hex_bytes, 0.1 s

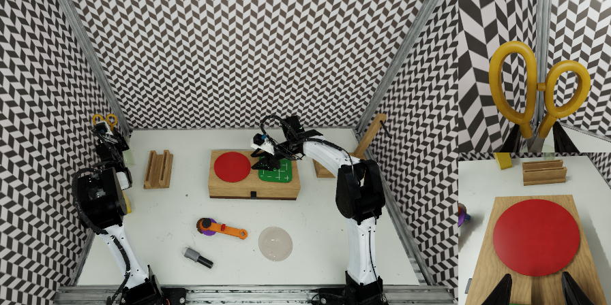R 85 740 560, -83 56 3, 3 0 100, 51. L -474 676 663, -39 -6 92, 92 -1 39, 34. Camera 879, -1 77 63, 100 2 0

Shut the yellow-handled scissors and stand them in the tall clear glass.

8008008008008008007867D780480F8017D6804FFF
